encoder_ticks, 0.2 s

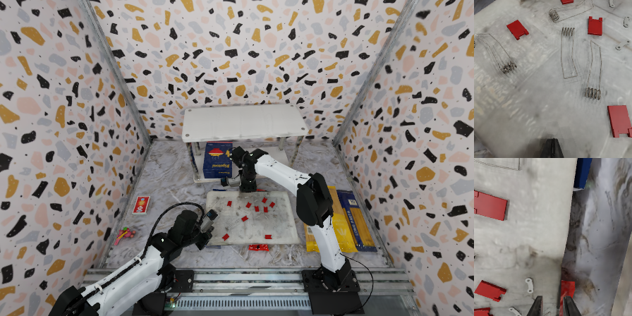R joints 41 129 113 -66 0 -54, 355 5 87, 11 9 -99, 99 8 11, 18. L joints -32 43 10 -13 11 12, 180 148 59, 48 -54 -69, -75 -66 0, 0. Camera -127 57 864, 65 -2 -76, -1 -100 1
2512,3510,3329,1293,2047,1431,18,1679,2539,2166,1904,2175,2180,0

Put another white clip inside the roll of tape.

2516,3513,3328,1254,2032,1420,19,1679,2543,2164,1904,2174,2181,0
